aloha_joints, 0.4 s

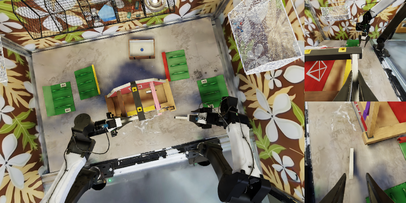R joints -27 72 36 -58 -38 -105, 187 -279 77, 20 57 -79, 97 -25 6, 43. L joints -24 78 39 13 60 24, 243 32 205, 4 -97 -22, -100 -5 1, 11. Camera 248 -70 867, 8 -2 -100, -21 -98 0
[-0.421, 1.362, 0.672, 0.224, 1.047, 0.411, 0.12, -0.470, 1.262, 0.635, -1.019, -0.655, -1.826, 0.46]

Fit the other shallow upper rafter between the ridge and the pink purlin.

[-0.421, 1.362, 0.672, 0.224, 1.047, 0.411, 0.00, -0.451, 1.311, 0.598, -0.996, -0.698, -1.813, 0.45]
